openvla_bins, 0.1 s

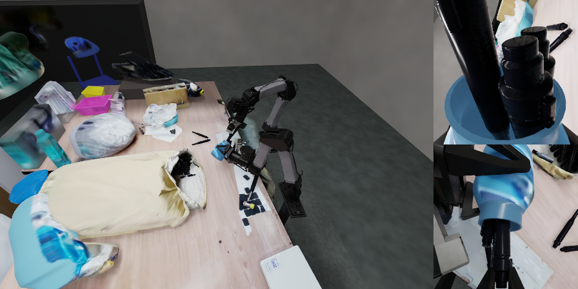R 90 -64 1205, -37 80 48, -83 -51 21, 14. L 25 33 1202, -79 -39 47, 29 45 85, 83. Camera 954, 0 -73 -68

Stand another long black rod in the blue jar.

127 131 128 129 128 126 76 128 128 128 128 128 128 116
